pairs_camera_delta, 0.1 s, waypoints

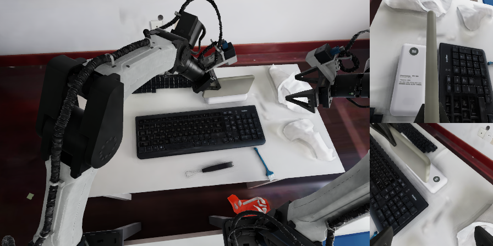R 319 -104 550, -70 -10 71, 53 -74 42, 89. L 98 -118 591, 71 27 65, 19 81 -55, 11. Camera 599, 4 -42 -91

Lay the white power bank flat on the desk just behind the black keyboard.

R: position x=+4 y=-2 z=-2 rotation rx=+0.8 ry=+1.4 rz=-0.9 grip=+1 | L: position x=+10 y=+4 z=+2 rotation rx=+0.4 ry=+2.6 rz=+0.8 grip=-11
